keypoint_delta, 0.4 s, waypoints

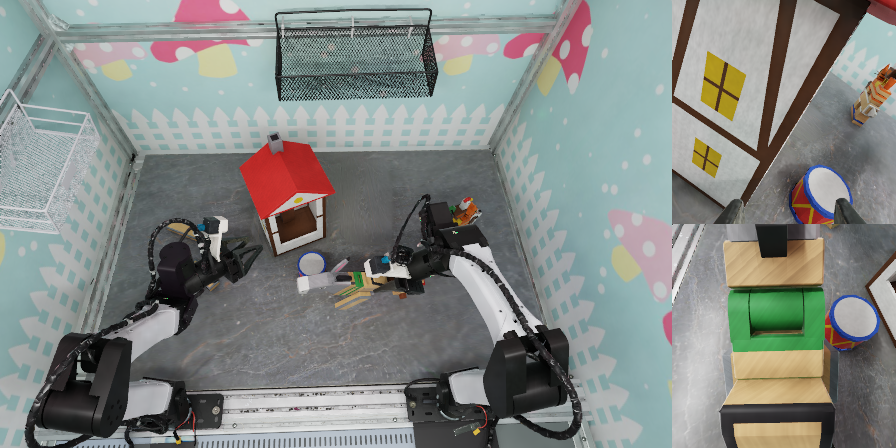R 104 819 339, -73 68 -5, -18 -12 98, 31. L -184 833 435, 72 21 66, 68 -40 -61, 50. Camera 986, 1 86 51, 100 -2 0

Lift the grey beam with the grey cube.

R505499487502504532514512471 L479505519467545536441568491
